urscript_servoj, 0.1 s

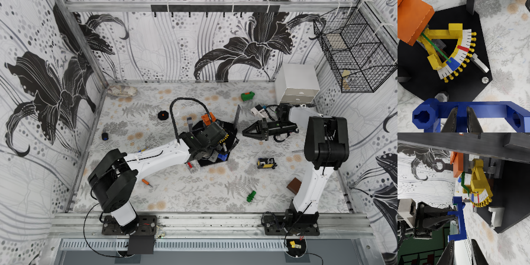R joints -1 118 76 -62 -74 -20, 341 -153 127, -4 96 -26, 13 -26 -96, 21. L joints -53 97 69 -33 -9 -20, 274 -5 118, 44 -27 -86, -51 -86 1, 10. Camera -125 39 903, 52 1 -86, 0 -100 -1
servoj([-0.0225, 2.0609, 1.3250, -1.0738, -1.2932, -0.3573]) # right
rq_move(197) # right
servoj([-0.9262, 1.6948, 1.1996, -0.5679, -0.1494, -0.3508]) # left
rq_move(228) # left

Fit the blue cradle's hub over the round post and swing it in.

rq_move(198) # right
servoj([-0.9256, 1.6962, 1.1914, -0.5694, -0.1468, -0.3480]) # left
rq_move(255) # left
